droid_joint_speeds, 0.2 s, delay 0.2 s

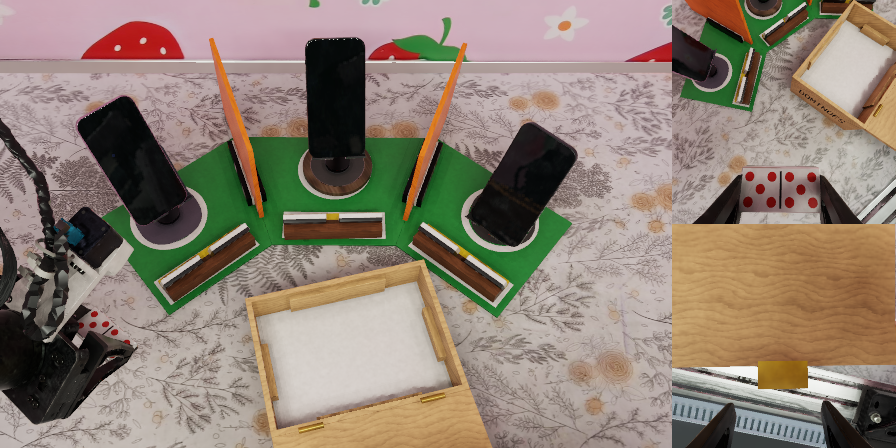R joints 97 81 59 -67 21 82, 32 -67 130, 34 7 -94, 24 -97 1, 64. L joints -12 59 58 -58 15 24, 233 211 214, 44 -37 -82, -64 -77 0, 53. Camera 6 7 759, 53 0 -85, 0 -100 0

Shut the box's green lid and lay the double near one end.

[0.05, 0.00, -0.09, 0.07, 0.01, 0.06, 0.34, 0.00, 0.00, 0.00, 0.00, 0.00, 0.00, 0.56]
